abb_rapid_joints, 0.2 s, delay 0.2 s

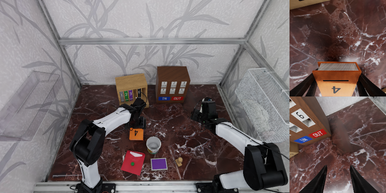R joints 9 83 46 -9 5 26, 387 -263 111, 71 1 -71, -23 -94 -25, 56. L joints -32 105 75 -46 -1 -30, 331 103 66, 21 -11 -97, -5 -99 10, 79. Camera -119 59 889, 64 0 -77, -1 -100 0
T_ROB_R: MoveAbsJ [8.5,82.7,46.4,-9.4,4.8,25.8], vmax, fine, tool0;
T_ROB_R: g_MoveTo 55.9;
T_ROB_L: MoveAbsJ [-31.7,105.1,74.6,-45.8,-1.2,-30.2], vmax, fine, tool0;
T_ROB_L: g_MoveTo 79.3;

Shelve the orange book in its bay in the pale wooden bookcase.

T_ROB_R: MoveAbsJ [7.1,89.0,62.6,-34.0,-6.8,41.0], vmax, fine, tool0;
T_ROB_R: g_MoveTo 55.7;
T_ROB_L: MoveAbsJ [-39.1,95.1,64.0,-22.5,-12.9,-45.2], vmax, fine, tool0;
T_ROB_L: g_MoveTo 38.4;
